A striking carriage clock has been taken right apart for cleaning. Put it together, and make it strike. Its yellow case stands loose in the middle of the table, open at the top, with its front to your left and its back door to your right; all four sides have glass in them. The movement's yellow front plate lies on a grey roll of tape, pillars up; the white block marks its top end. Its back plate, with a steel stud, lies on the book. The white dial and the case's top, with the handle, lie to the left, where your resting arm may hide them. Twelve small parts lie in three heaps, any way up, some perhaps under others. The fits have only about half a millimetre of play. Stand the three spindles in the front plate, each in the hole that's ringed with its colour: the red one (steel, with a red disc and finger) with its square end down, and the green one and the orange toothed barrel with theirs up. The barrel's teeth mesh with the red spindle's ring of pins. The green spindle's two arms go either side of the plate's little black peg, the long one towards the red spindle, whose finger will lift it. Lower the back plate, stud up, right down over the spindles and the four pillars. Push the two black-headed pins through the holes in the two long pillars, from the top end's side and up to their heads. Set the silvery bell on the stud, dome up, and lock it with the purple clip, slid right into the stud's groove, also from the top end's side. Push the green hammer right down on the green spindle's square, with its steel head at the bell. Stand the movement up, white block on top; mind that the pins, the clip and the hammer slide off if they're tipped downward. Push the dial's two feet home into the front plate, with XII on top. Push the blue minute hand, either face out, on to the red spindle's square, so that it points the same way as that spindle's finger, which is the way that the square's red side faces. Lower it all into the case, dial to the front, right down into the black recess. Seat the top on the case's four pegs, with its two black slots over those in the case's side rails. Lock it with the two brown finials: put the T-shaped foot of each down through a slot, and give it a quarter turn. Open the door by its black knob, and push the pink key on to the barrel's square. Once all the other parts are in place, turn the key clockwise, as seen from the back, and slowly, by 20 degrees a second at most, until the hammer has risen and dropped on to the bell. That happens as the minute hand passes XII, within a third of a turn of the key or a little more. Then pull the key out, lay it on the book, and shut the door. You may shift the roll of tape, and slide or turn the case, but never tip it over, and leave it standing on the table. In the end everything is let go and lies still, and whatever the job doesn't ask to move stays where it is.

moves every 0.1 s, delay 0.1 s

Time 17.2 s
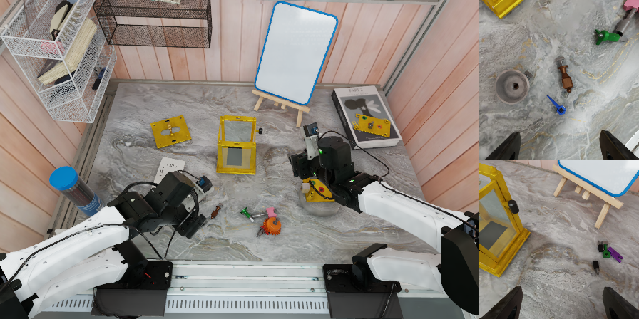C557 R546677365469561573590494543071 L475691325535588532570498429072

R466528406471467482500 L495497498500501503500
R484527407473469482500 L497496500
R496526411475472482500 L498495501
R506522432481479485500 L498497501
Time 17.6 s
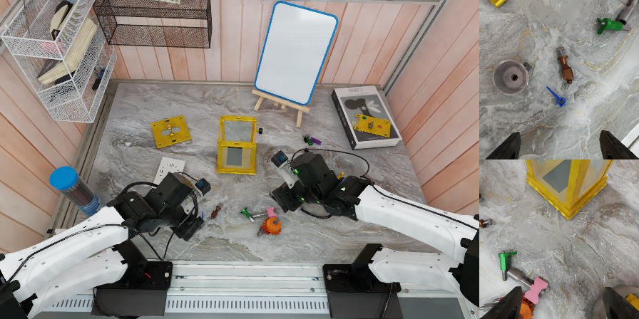C557 R534685338460582542569497572071 L474691324534589531570498429072

R508517449486485488500 L499497501
R508509471492491493500
R506504483495495496500
R505501491497497498500
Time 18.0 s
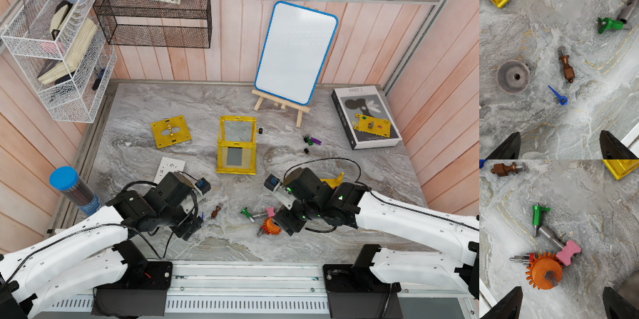C557 R535689328463588529560499580071 L474690324533589531570500428072

R504501493498498499500
R503501493498498499500
R503501494498498499500
R503501494
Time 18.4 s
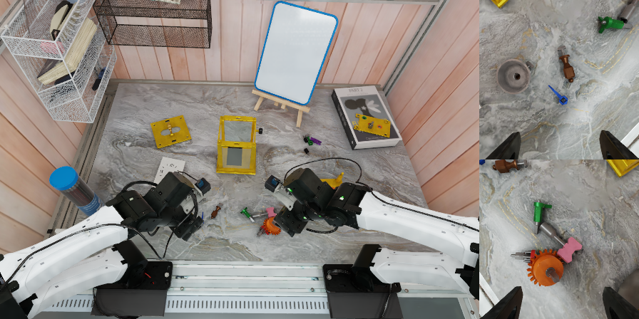C557 R535688327463589528560500580071 L474690324533589531570500428072

R502501496
R501501497
hold
hold
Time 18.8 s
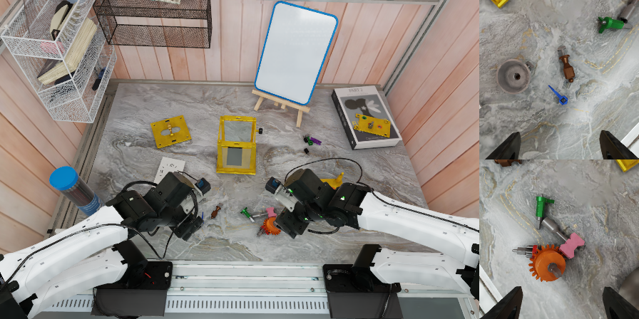C557 R536689325463589526559501581071 L474690324533589531570500428072

hold
hold
R500497501499499499461
R501494501498497498461
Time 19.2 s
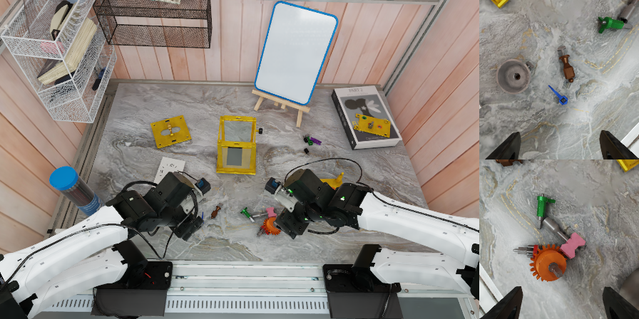C557 R536689325464590525558501581052 L474690324533589531570500428072

R501488503493493495480
R501481505489489494500
R504484508477480495500
R509491504466472496500
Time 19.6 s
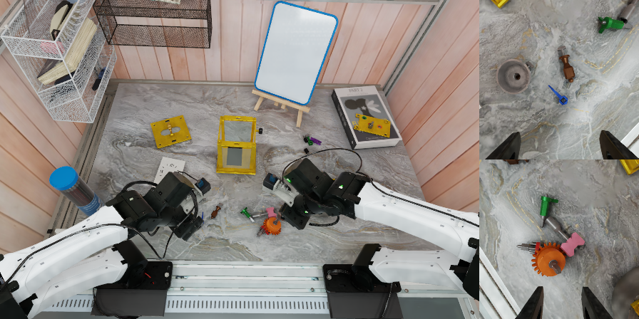C557 R536685327465592517553504585032 L474690324533589531570500428071

R508508496466472500500
R504520484470475505500
R501517477480482507500
R498510482488489506500
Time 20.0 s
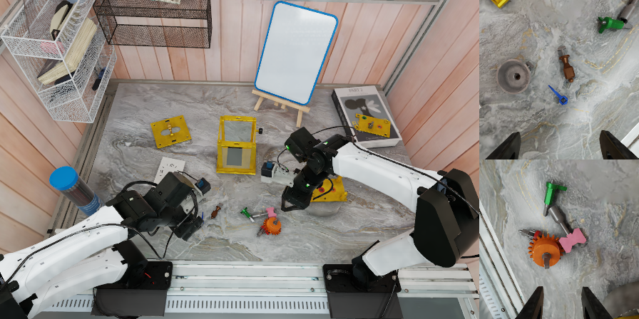C557 R538688330466592481533530589032 L474690324533589531570500428071

R498504489493494504500
R500504492494497502500
R501504493495499501500
R502505494495500500500
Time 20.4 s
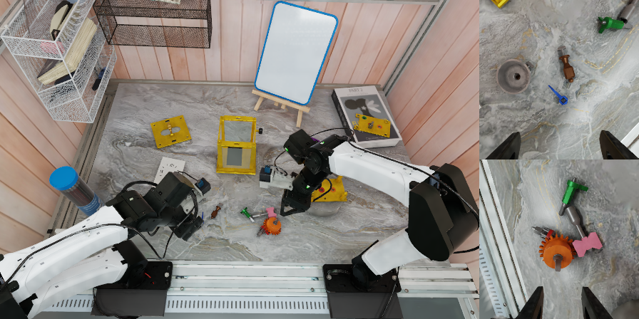C557 R537688329464591478527533591032 L474690324533589531570500428071

R503505494495500499500
R502504495495501499500
R503504495495501499500
R503503496496501499500
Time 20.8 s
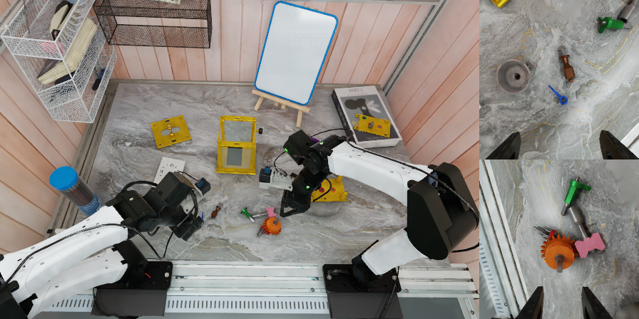C557 R537689328464590476526535590032 L474690324533589531570500428071

R503501497
R501500498
hold
hold
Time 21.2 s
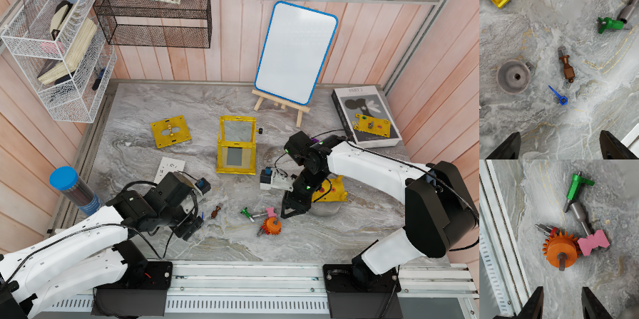C557 R537689327464589474527537589032 L474690324533589532570500428071

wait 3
R499502500
R498505499
R495512497
R493519496
R490521496
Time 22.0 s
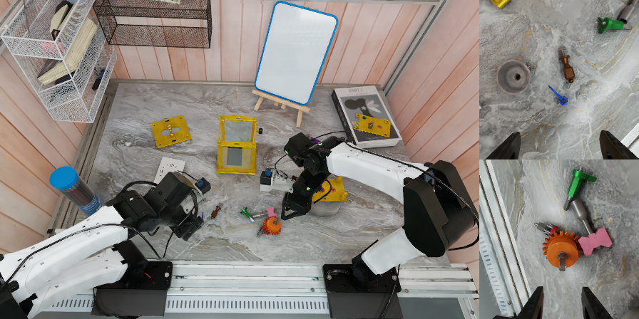C557 R538691326465589473527538588032 L474690324533589532570500428071

R488520497
R488515500503501502500
R489512502503501502500
R491508503503501502500
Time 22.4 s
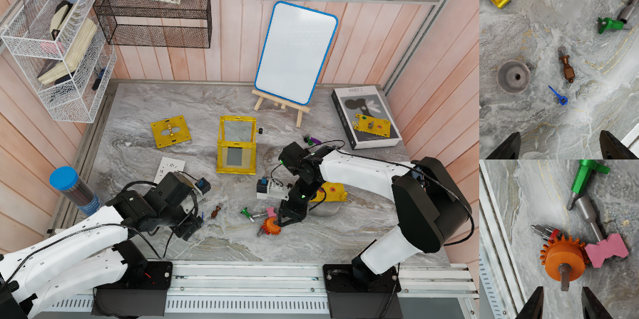C557 R536698324465589472527538588032 L474690324533589532570500428071

R492506503503501502500
R494504502
R495502501
R496501501
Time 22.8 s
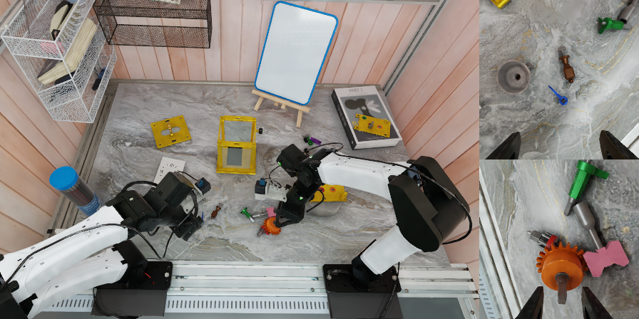C557 R535699324464589473527537589032 L474690324533589532570500428071

R497501501
R498501501501501500477
R499500501500501500477
R499500501500500500489
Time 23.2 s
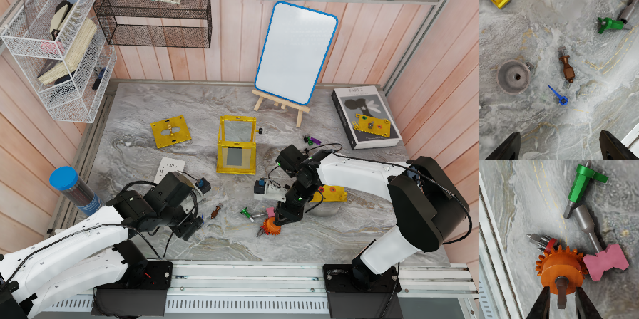C557 R534699324464589474527537589015 L474690324533589532570500428071

hold
hold
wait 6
R500500501500500500491
R500500501500500500491
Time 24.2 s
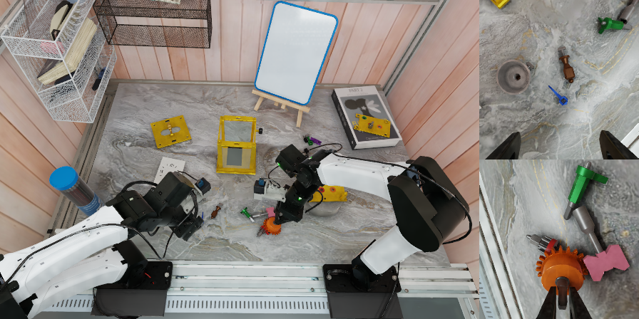C557 R534699324464589474527537589009 L474690324533589532570500428071

R500500501501500500492
R500500501501500500493
R500500500501500500493
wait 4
R502499501
R503498501500501500493
R506496498
R509493496
R511486494
R512479493
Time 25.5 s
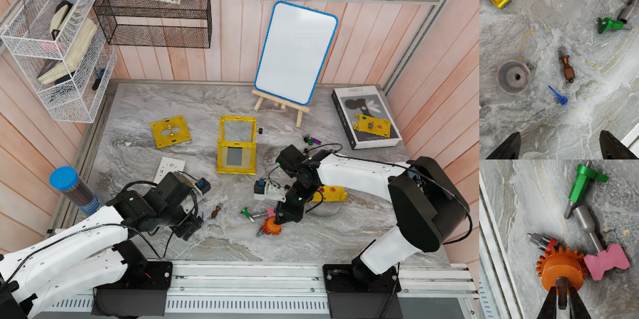C557 R534699324464589474527537589009 L474690324533589532570500428071

R509472493
R507468494
R504474497
R503481499
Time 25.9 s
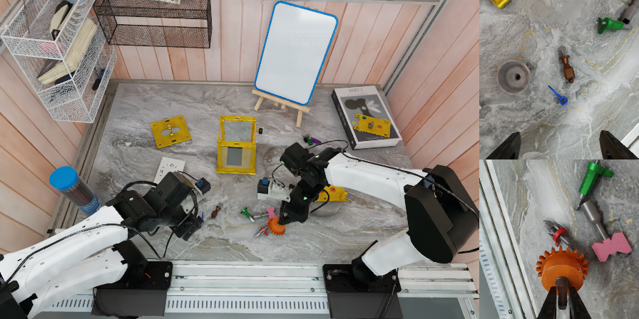C557 R536693322464590474527537589008 L474690324533589532570500428071

R504489498
R504492499
R502492500
R502492501
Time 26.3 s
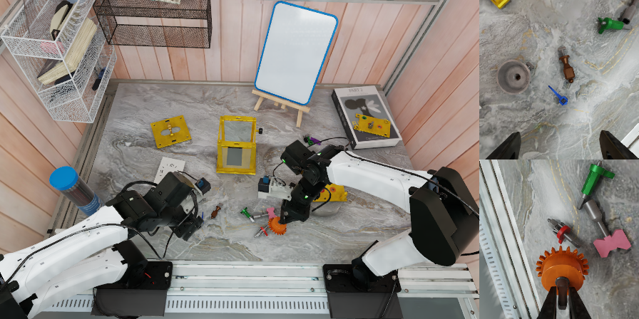C557 R536692322465590473528538588008 L474690324533589532570500428071

R501492502
R501493504
R498490532502516500493 L506496500497500501461
R496486558502532499493 L512491500495501501461
